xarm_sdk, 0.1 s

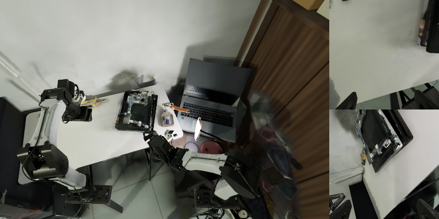R 239 33 121, 64 57 -52, -38 -35 -86, 91. L 306 364 195, 20 3 -98, 2 -100 -3, 79. Camera -143 -48 948, 57 1 -82, 3 -100 1
right.set_servo_cartesian([238.6, 33.2, 121.4, -121.2, -0.4, -48.3])
right.set_gripper_position(814)
left.set_servo_cartesian([305.9, 363.7, 194.7, -178.5, -11.5, 0.6])
left.set_gripper_position(711)

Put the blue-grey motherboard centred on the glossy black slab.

right.set_servo_cartesian([238.9, 33.3, 121.5, -121.2, -0.4, -48.3])
left.set_servo_cartesian([289.4, 365.0, 197.5, -179.6, -10.9, -0.4])
left.set_gripper_position(713)
